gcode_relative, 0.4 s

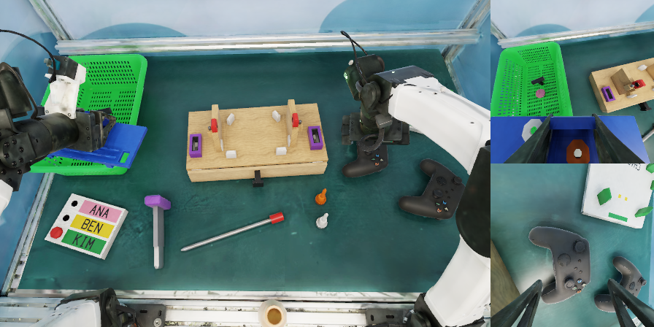R 394 -262 84, 21 -31 -93, -17 -95 27, 90. L 343 317 246, 73 -14 -67, -19 -98 0, 52. Camera 2 6 708, 47 5 -88, 2 -100 -5

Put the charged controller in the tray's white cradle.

T1 G91 G1 X0.9 Y-1.7 Z-24.5 A0.0 B0.2 C0.0 S90.6
T2 G91 G1 X0.0 Y0.0 Z0.0 A0.0 B0.0 C0.0 S45.8
